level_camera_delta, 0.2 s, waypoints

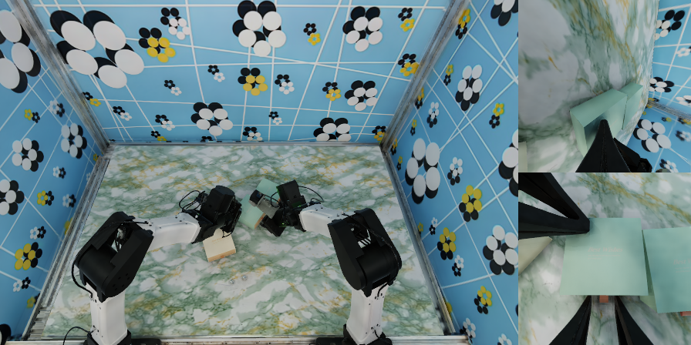R 29 885 469, -50 80 32, 55 1 84, 31. L -64 858 497, 37 69 62, 38 -72 57, 0. Camera 905, 1 80 61, 100 -1 0

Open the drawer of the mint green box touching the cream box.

R499500503501500500501 L497508499498500501500
